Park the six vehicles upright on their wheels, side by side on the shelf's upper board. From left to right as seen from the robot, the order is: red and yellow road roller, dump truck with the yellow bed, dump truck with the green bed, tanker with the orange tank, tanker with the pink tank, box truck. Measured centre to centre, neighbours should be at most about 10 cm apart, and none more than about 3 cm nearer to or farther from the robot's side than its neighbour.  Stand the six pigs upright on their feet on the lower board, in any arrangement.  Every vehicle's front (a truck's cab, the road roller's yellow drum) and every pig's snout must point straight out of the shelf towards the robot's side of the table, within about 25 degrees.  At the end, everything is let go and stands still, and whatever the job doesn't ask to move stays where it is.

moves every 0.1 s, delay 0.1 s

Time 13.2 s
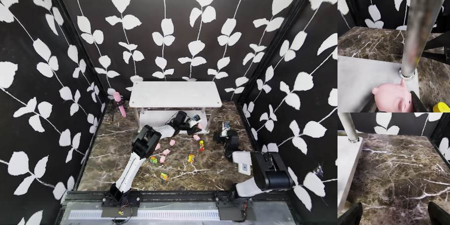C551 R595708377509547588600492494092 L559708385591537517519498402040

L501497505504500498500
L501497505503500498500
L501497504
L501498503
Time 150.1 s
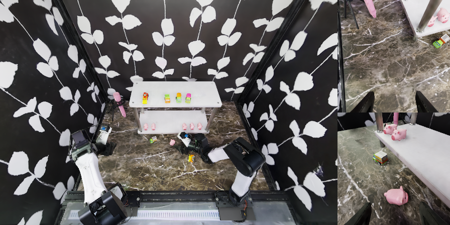C551 R516712358420540544549502587068 L422683340514577562597500477057

R498493506503501502500
R499495504502501502500
R499497502
hold
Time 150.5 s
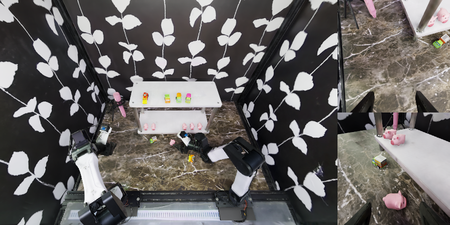C551 R515710359419537545549501587068 L422683340514577562597500477057

hold
hold
hold
R496504508501507502500
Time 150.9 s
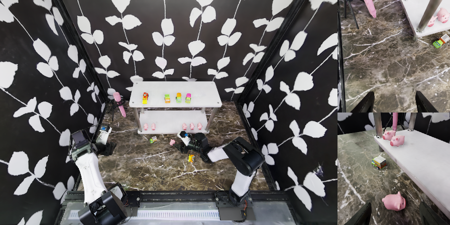C551 R515710359419536546549501587068 L422683340514577562597500477057

R492506515504514505500
R487517515503513504500
R484522511503508503500
R487518509503504502500
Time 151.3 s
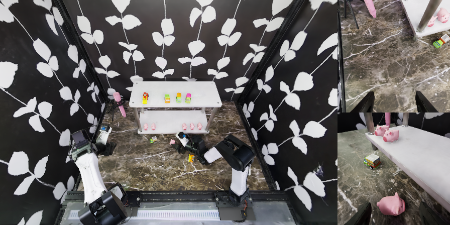C551 R513716362423536553557501582068 L422683340514577562597500477057

R490514506502500501500
R494509500501499500500
R496507497500498499500
R498505495499498499495
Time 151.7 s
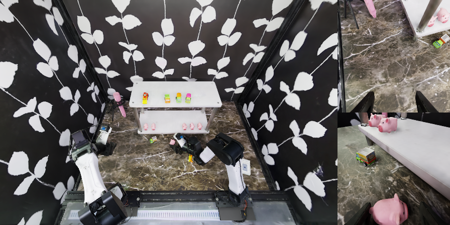C551 R510722364424536555559501581068 L422683340514577562597500477057

R498504495499498499495
R498503496500498499495
R498503496500498499495
R498503496500499499495
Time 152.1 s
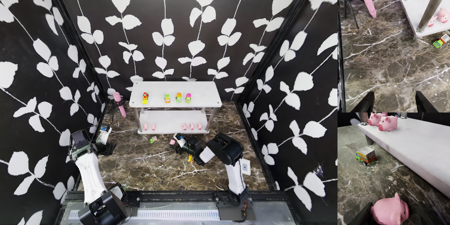C551 R510723364424536554559501581061 L422683340514577562597500477057

R498502496500499499495
R498502497500499499495
R500501498500499499495
R501501499500500499495
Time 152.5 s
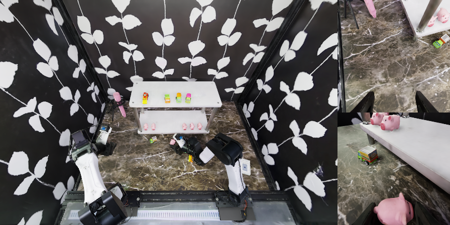C551 R510723363424536554558501582054 L422683340514577562597500477057

R501501499500500499495
R501501499500500499495
R501501499499500499495
R501501499499500500495
